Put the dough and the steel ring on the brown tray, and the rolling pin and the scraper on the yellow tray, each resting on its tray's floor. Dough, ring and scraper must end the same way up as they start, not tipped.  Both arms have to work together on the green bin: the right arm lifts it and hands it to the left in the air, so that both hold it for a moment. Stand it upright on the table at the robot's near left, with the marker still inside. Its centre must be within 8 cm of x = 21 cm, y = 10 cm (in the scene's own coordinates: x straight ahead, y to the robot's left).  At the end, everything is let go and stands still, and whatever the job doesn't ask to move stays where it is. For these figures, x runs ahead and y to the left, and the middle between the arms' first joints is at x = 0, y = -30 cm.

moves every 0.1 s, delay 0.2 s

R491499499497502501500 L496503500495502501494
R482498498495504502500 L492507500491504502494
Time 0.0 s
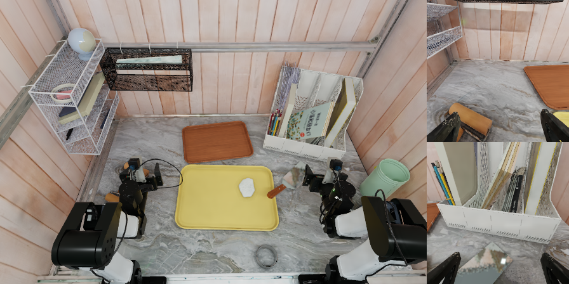C551 R600688375507517598600501492091 L438685376496514599600496504091

R471496496492507503500 L487509500485507503488
R470496496489511504500 L485509502482509504491
R471500496485515505494 L487513502478512505489
R475505494483517505494 L490521499474514505493
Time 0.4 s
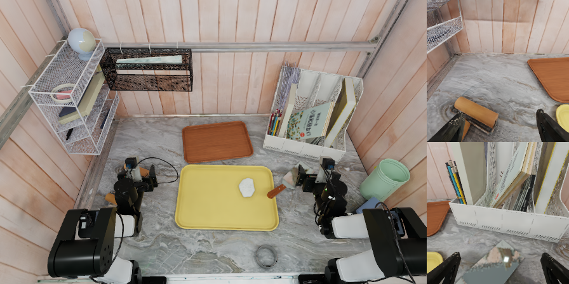C551 R590686374506520598600502494091 L434687376497522597600498504079

R477510491481519504495 L491526496472515504491
R478512489480519503500 L492526493471515504494
R478510488481519503500 L491524492472515504493
R478509488482519502500 L491525492472515504500
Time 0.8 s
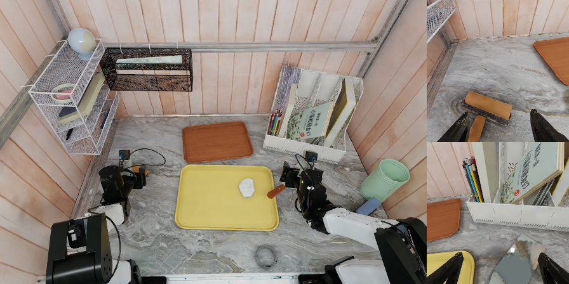C551 R574684374512535593599507485084 L426691378504545589600503494065

R478512486482519501500 L490528490471514503500
R477514485481519501500 L490528488471514503500
R477512484482519501500 L490525487472514503500
R478510484483518501500 L489523487472514503500
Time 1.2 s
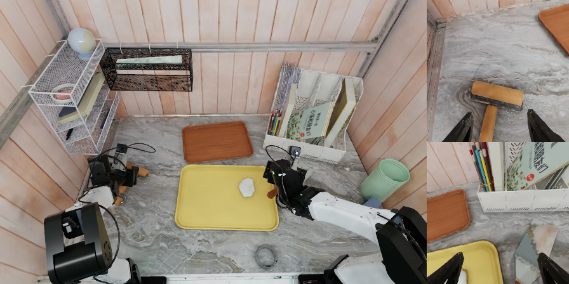C551 R560683374520550585596509472084 L420696379510566574598505482061

R478511483483517500500 L491520487475513502500
R478511483484517499500 L493518486477511501500
R478514483484516499500 L498513485484508501500
R478517482484516498500 L500508487489505500500
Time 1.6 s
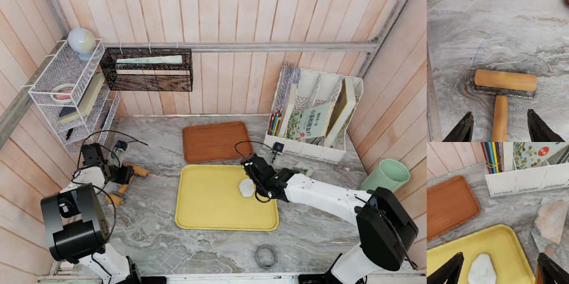C551 R549684373525562575592510461084 L416700379514580558596504472061

R482524482485514498500 L501504489493503500500
R484529483486512499500 L500501494496502500500
R495524484489509498500 L498499497
R500523487492507498500 L498499499
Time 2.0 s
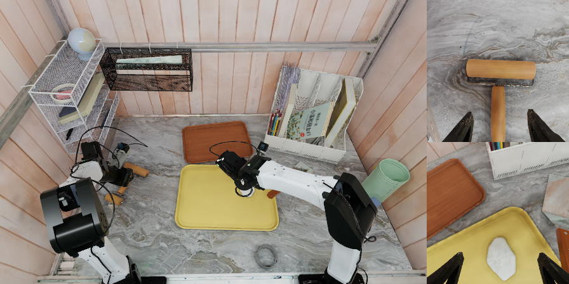C551 R537689371531571563586507450084 L416703376516586549594501466061

R501521490494505497500 L498499499
R499522493495504497500
R499521494496503497500
R500514495497502498500
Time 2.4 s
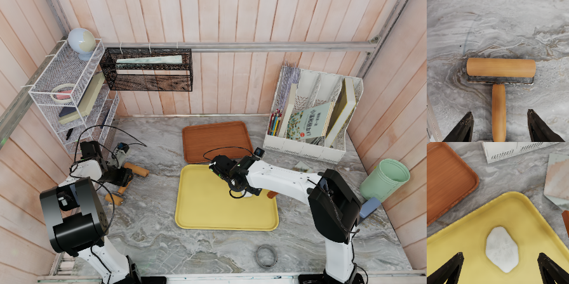C551 R535696369534576556583505444084 L416703375517587547594501465061

R501510496
R501511497
R502513496499500497500
R504516495498500496500
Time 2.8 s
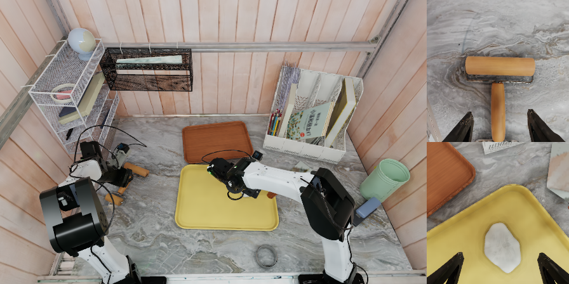C551 R534699368534577554582504443084 L416703375517587547594500465061

R505518495497500495500
R505518495498500495500
R505515495498500496500
R505511495498500496500
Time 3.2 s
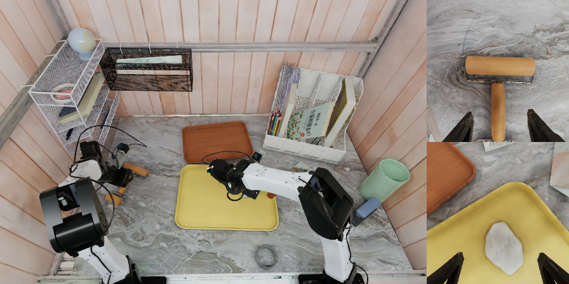C551 R534702369534577554582505443084 L416703375517587547594500465061

R505508495498500496500
R505508495498500495500
R505508495497500495500
R505508494497500495500
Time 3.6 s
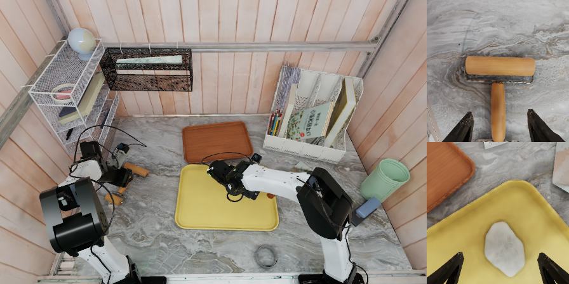C551 R533703369533577555582506443084 L416703375517587547594500465061

R505506495498500496500
R505503496499501497500
R504500497
R504500498
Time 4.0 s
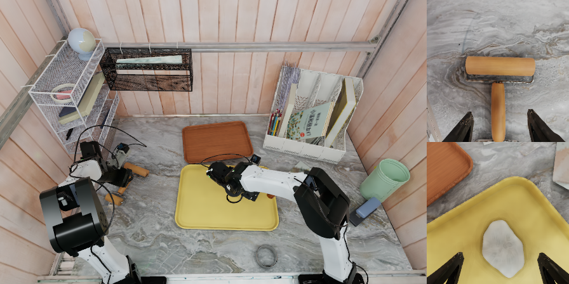C551 R534705368534577553582503443084 L416703375517587547594501465061

R503500499
hold
hold
hold
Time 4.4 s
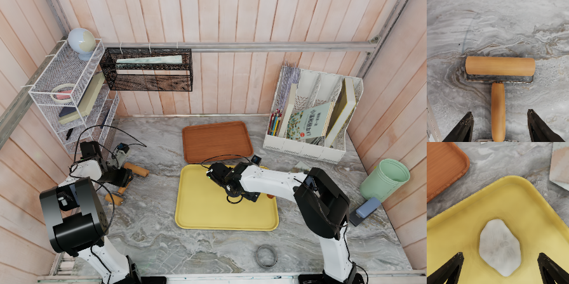C551 R534705367536577552582502442084 L416703375517587547594501465061

R500507502 L499509501
R499513502 L498519502
R498512502 L499518501
R497513503 L501522498
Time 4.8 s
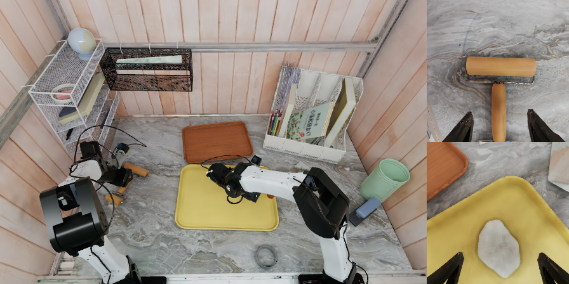C551 R535706367537577552581501442084 L415703376516587547594501465061

R495511504502500502500 L502521496
R495512504 L502522496
R495511504 L502519496
R495508504 L502516496
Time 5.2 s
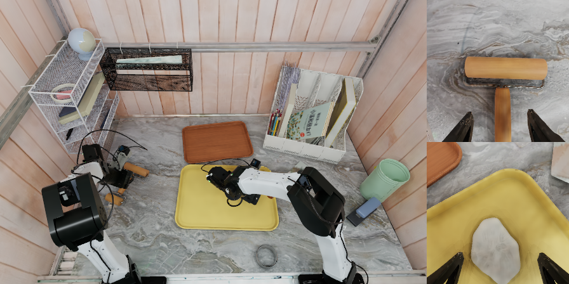C551 R535711367538577551581499442084 L414709376516587547594501466061

R495505504 L502514496
R495504504 L503515495
R496504503 L503514494
R496505503 L503511494
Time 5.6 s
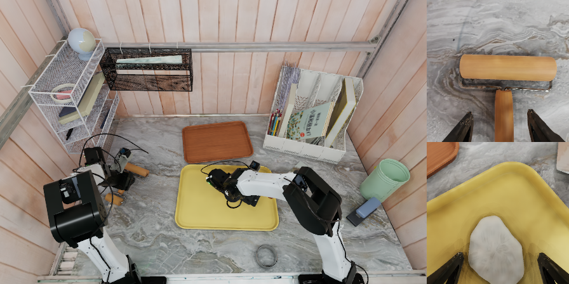C551 R535714367538577552581499442084 L414712377516586548594502466061

R497507503 L503508494
R496505503 L503507494
R496503503 L504507493
R496500504 L503506494
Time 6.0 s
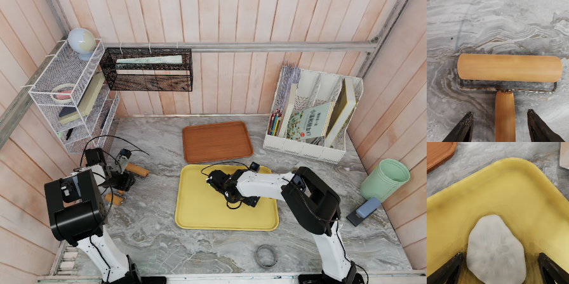C551 R535715367538577552581499442084 L414714377516586548594502466061

R496500503 L502503497
R496500503 L501501499
R497500503
R497500503
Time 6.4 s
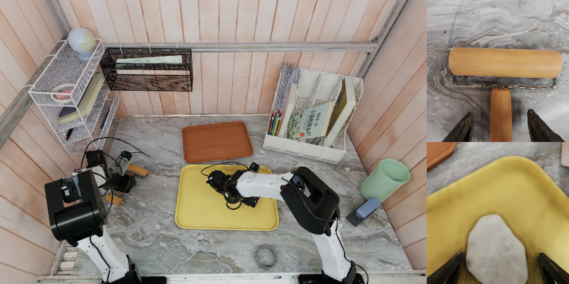C551 R535716367538577552581499442084 L415715376516587547594501466061

R498500502
hold
hold
hold
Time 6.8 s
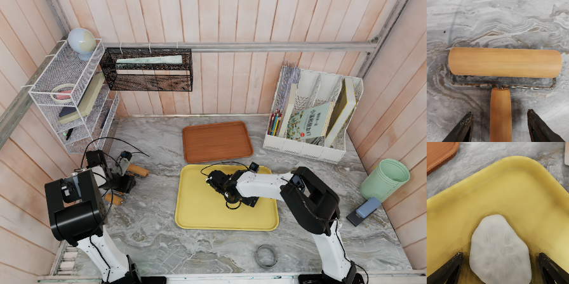C551 R534716367537577553581501442084 L415715375516587547594501466061

hold
R500500500499500499460 L501500500500500500460
R500500500499500499460 L501500500500500500460
R500500500500500500460 L500500500500500500460
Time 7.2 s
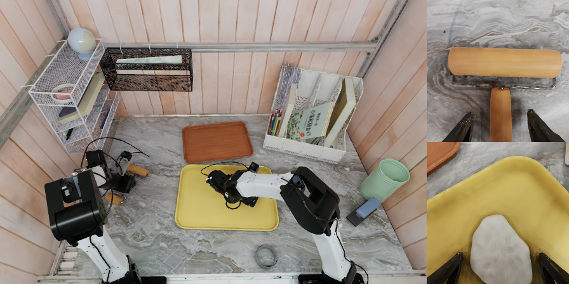C551 R534716368537576553581501442075 L415715375516587547594501466051

R500500500499500500460 L500500500500500500478
R500500500499500500460 L500500500500500500478
R500500500499500500460 L500500500500500500478
R499495500 L500495500
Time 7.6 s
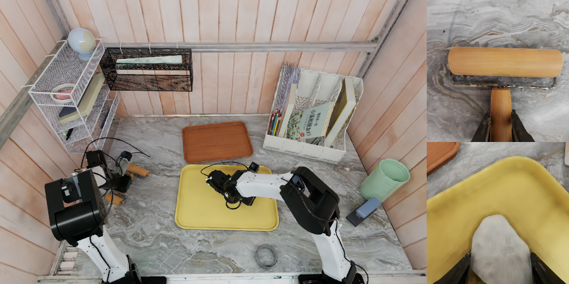C551 R534716368537576553581501442064 L415715375516587547594501466022

R499490500 L500490500
R499480500 L500480500
R499471500 L500470500
R498461507501498501490 L507460500
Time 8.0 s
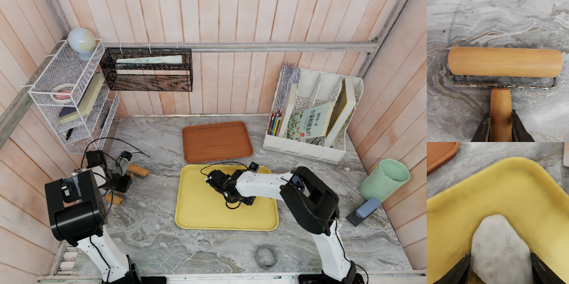C551 R534715367538576552581500442064 L415715375517587547594501466022

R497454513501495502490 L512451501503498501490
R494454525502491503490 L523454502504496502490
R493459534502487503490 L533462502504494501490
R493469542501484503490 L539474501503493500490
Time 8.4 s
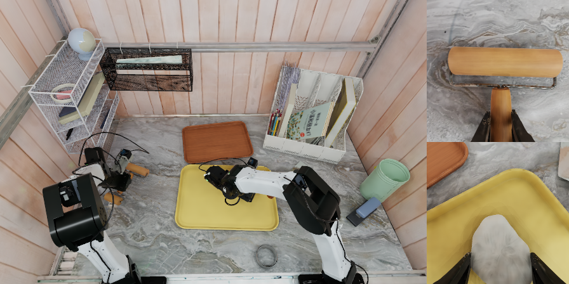C551 R533709369538576552583498444064 L417709373517588545594499466022

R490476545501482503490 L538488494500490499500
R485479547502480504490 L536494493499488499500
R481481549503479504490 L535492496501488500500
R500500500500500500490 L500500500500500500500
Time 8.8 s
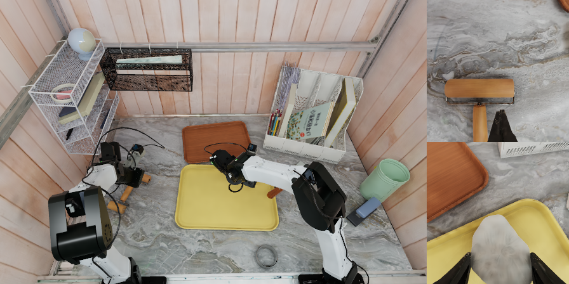C551 R534703380532577555589496454064 L431703373516587546595500467000

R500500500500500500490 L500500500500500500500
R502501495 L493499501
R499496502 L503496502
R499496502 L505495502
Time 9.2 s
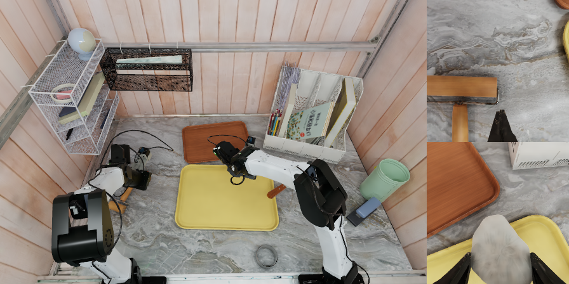C551 R534702385529578556591495460064 L435705371515589544596498471000

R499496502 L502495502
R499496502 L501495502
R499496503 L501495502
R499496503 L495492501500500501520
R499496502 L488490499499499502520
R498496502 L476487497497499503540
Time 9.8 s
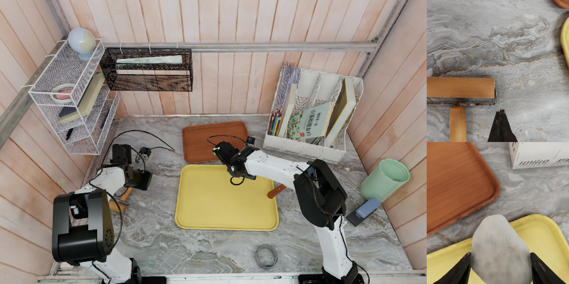C551 R534702385528578556591496460064 L436705371516589543595498469006

R499496501 L470485497496499504526
R500497501 L474488496496500504513
R500497500 L478494494495501503512
R500497500 L481501491494501503512
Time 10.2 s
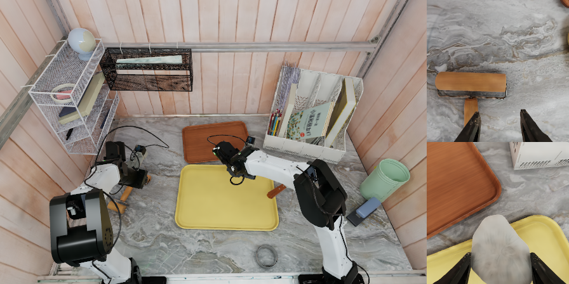C551 R533702385528578557592496460064 L431702371513590542596500471045

R500497500 L480502492494501503506
R501497500 L482501494495501502500
R501497500 L487500496496501502500
R500497500 L488500497497501502500
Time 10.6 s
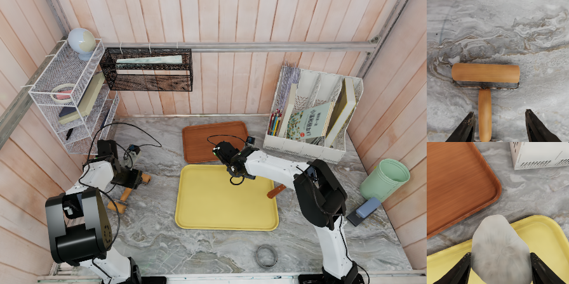C551 R533702385528577557592497460064 L425701369511591539596501471057

R500496501 L488501497497500502500
R500496501 L487501497497500502500
R500496501 L486501498497500502500
R499496500 L487501498497500502500
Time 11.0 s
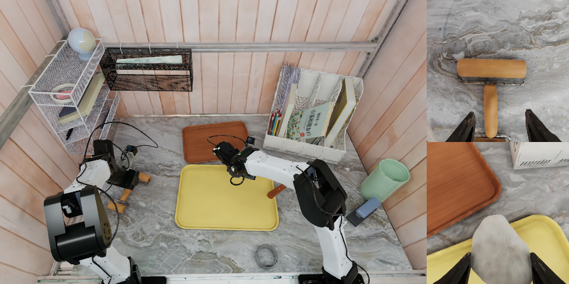C551 R534703385528578557592496460064 L423701368511592537595501470057

R500498500 L490500499
L493500499
L495500499
L495500499
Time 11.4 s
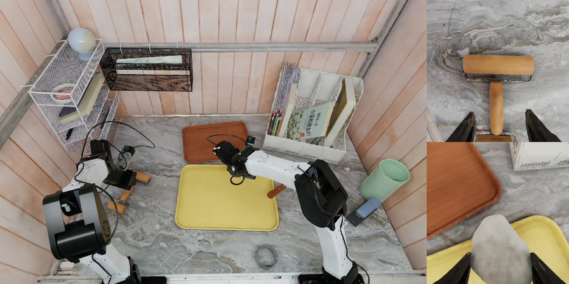C551 R534702385528577557592497460064 L420702368510593535595502470057

L495500499
L495500499
L496500499
L498499500
hold
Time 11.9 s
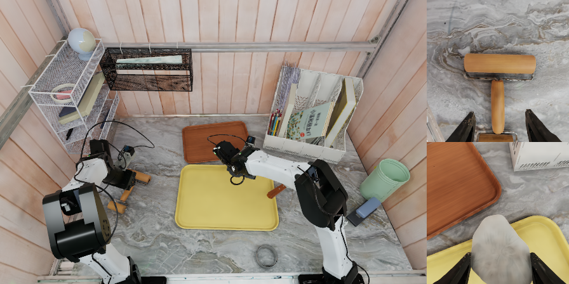C551 R534702385528577557592497460064 L419702368509593535595502470057

hold
hold
hold
L499507500
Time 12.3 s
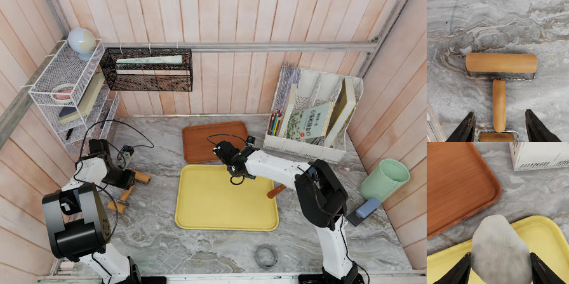C551 R534702385528577557592497460064 L419702368509594534595502470057

L499514499499500499500
L498521499
L499525499
L500524498
L501518500
L500514502
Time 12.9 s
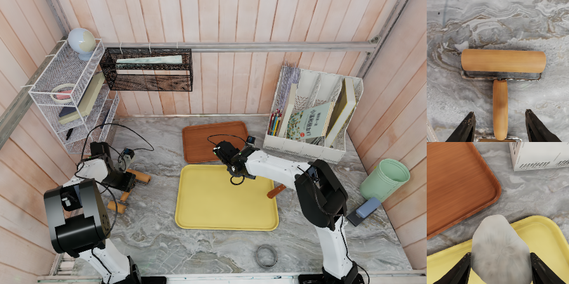C551 R534702385528577557592497460064 L418707367509594532595501470057

L500512502
L501513500
L502512499
L502512499
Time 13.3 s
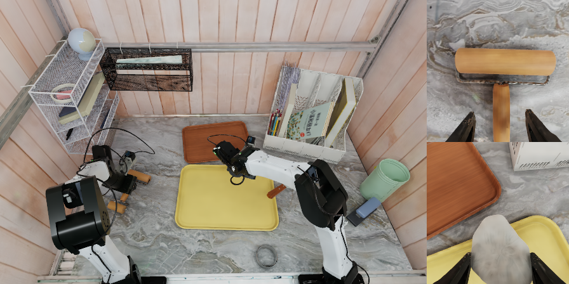C551 R534702385528577557592497460064 L418711368509594533595501470057

L501512499
L502512499
L502510498
L502507498
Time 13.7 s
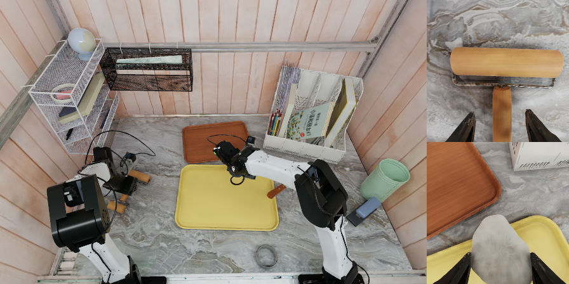C551 R534702385528577557592497460064 L418713368509594533595501470057

L502505498
L502505498
L502505497
L502504498
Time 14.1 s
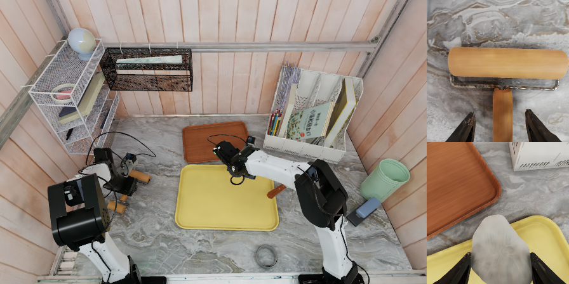C551 R534702385528577557592497460064 L418714368509594533595502470057

L502502499
hold
hold
hold
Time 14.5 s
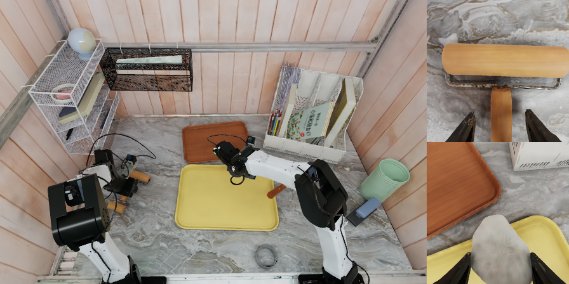C551 R534702385528577557592497460064 L418715367509594533595501470057

hold
R500495501 L501500500499500500460
R500490501 L500500500499500500460
R500480500 L500495500499500500463
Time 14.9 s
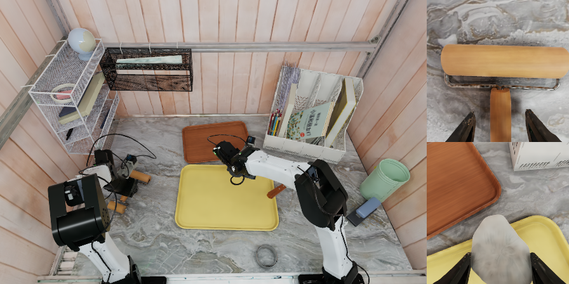C551 R534702385528577557592497460064 L418715368509594533595501470037

R499470501 L500490500499500500478
R496461508501497501490 L500479500499500500478
R495458514501495501490 L500468501500500500478
R493474524500490500490 L507460502501499500490
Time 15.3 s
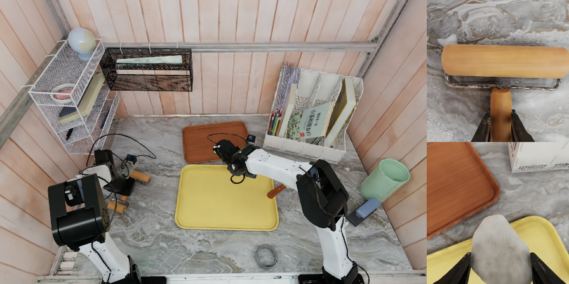C551 R534698385528577557592496460064 L419715367510594533595501470022

R493491532499486500490 L514453504503498501490
R492509536497483500490 L526457504503496501490
R486520540497481500490 L536466503502495501490
R479526542497479501490 L541477501501493501490
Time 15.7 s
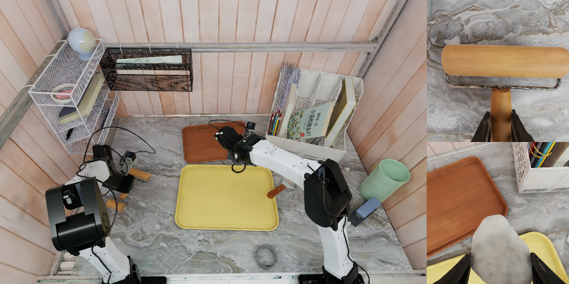C551 R533688393523575562594498467064 L421708367511594531596499470022

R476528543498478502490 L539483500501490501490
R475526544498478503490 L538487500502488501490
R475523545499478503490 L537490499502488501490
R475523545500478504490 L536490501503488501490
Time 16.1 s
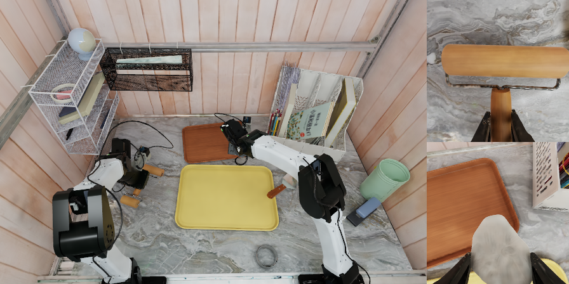C551 R532694404515577563598496482064 L435703367511595530596498471022

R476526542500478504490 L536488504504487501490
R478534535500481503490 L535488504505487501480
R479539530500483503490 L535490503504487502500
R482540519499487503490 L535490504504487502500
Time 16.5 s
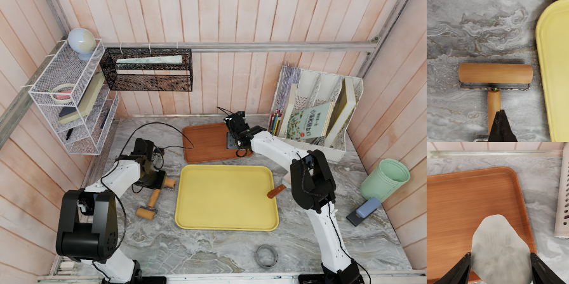C551 R529700417504577564600497498064 L450703366510595530597497477000

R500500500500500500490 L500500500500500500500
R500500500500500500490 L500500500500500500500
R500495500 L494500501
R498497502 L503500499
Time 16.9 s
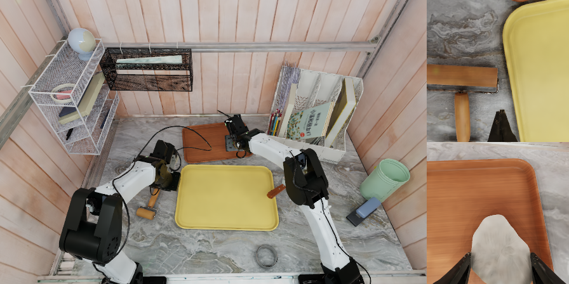C551 R528708420501578563600495505064 L459703364509595530598497481000

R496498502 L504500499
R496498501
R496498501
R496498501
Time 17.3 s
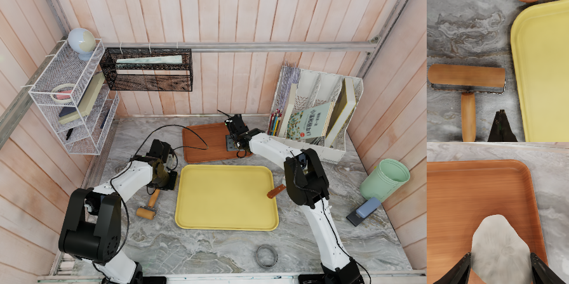C551 R528708420502578563600494504064 L459703365509595530598497480000

R496498501 L492498499501500502530
R496498501 L484496498502500502530
R496498501 L477496497503501502540
R497498502 L475494499504502502527
R497498502 L478491501506502502516
R497498502 L483490503506503501500
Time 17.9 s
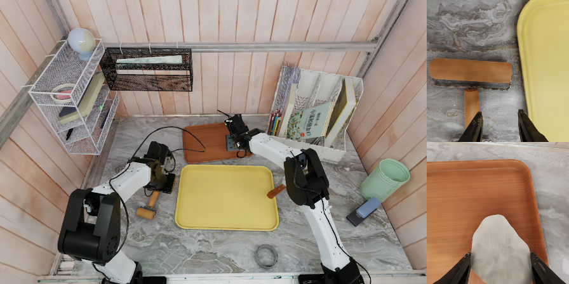C551 R528708420501578563600495505064 L455705363507596528598498481047

R498497501 L489491503505503501500
R499498501 L491492503505503501500
R499498501 L492493503505503500500
R499498501 L491494502505502500500
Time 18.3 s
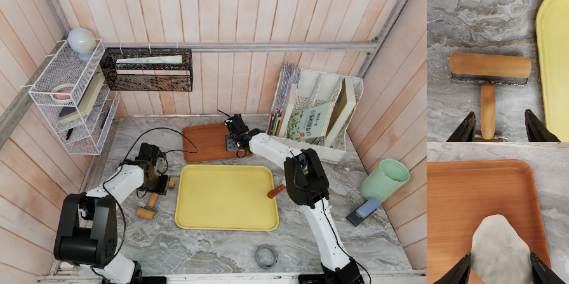C551 R528708420500578563600496505064 L450705362506595529598500480056

L490494503505502500500
R500498501 L491494504505502500500
R500498501 L494493504505502500500
L497492504505502499500
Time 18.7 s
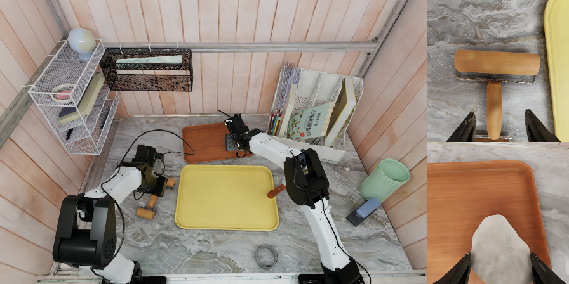C551 R527708420500578563600496505064 L447706362505595530598501479056

L499491504505501499500
L499490504504501499500
L499490504504501499500
L499490504504501499500
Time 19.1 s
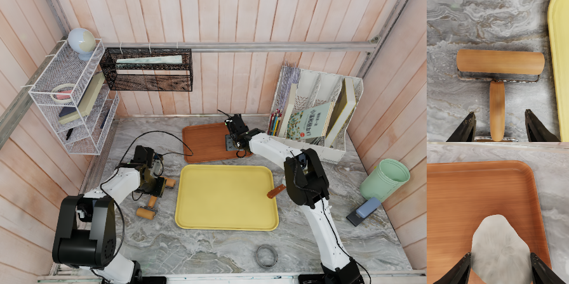C551 R527707420500578563600496505064 L446707362505595531597502478056

L499491504504500499500
L500495503
L500498502
hold
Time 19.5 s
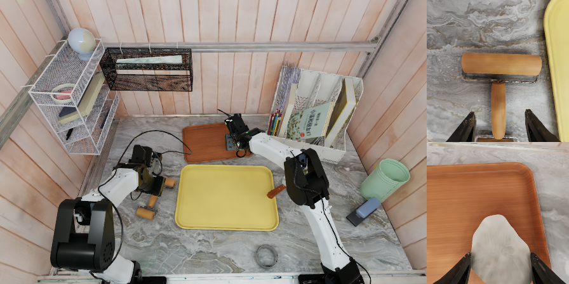C551 R527707421500577563600496505064 L446704363506594534597502477056

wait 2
R497506502500499501490 L499511500
R494511504500497502490 L498519500499501500500
R494511504500497502490 L499519500
R493516505500496502490 L499521501
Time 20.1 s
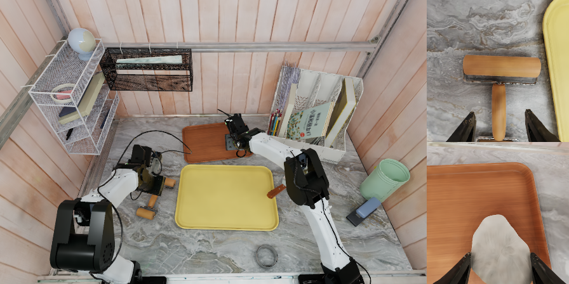C551 R527707421499577563600496505064 L446705363507593535597502477056

R494520505500496502490 L500520502
R494523505499497501490 L500521500
R496527504499497501490 L500519500
R498530502498497500490 L500516501
